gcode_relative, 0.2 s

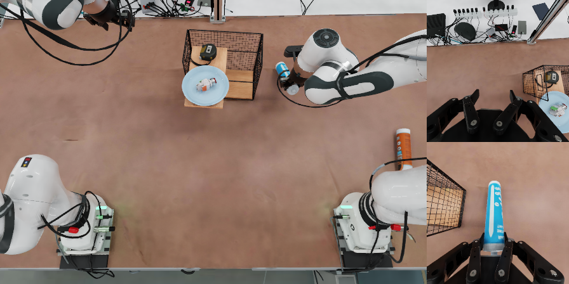R 497 -297 108, 17 -1 -99, 5 -100 2, 48. L 584 352 355, 34 -3 -94, -8 -100 0, 80. Camera -89 22 1038, 35 1 -94, -1 -100 -1

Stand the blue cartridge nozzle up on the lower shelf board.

T1 G91 G1 X12.2 Y0.8 Z17.9 A-0.3 B5.4 C-0.1 S7.9
